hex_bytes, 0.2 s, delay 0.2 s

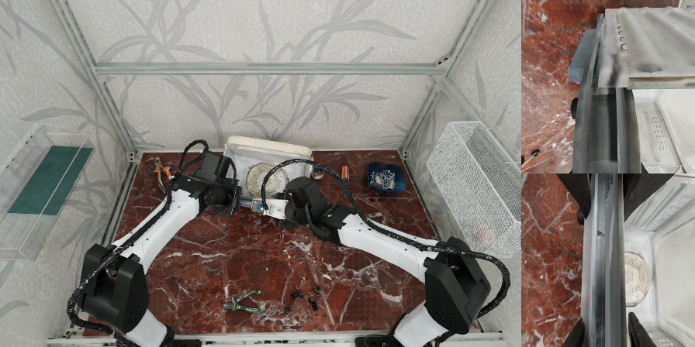R 38 714 474, -50 60 62, 16 -65 75, 33. L -64 714 492, 39 80 46, 16 -55 82, 23. Camera 904, 0 77 64, 100 0 0

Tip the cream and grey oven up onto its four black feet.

7FD7587E379B80B7A6C117E87437E87307EE83ACA5
